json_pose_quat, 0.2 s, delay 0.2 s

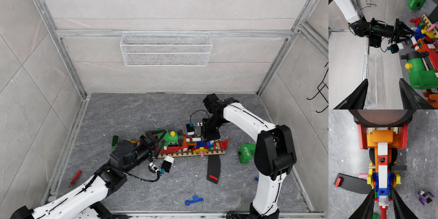R 350 -135 107, -1 23 -97, 100 7 0, 34. L 258 63 262, 67 -74 -10, -9 6 -99, 61. Camera -120 65 888, 64 -1 -77, 0 -100 1
{"right": {"position": [0.350, -0.135, 0.107], "rotation": [0.083, -0.677, -0.727, -0.078], "gripper": 0.034}, "left": {"position": [0.258, 0.063, 0.262], "rotation": [0.232, -0.275, 0.689, -0.629], "gripper": 0.061}}

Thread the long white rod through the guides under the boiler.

{"right": {"position": [0.350, -0.140, 0.120], "rotation": [0.084, -0.676, -0.728, -0.079], "gripper": 0.035}}
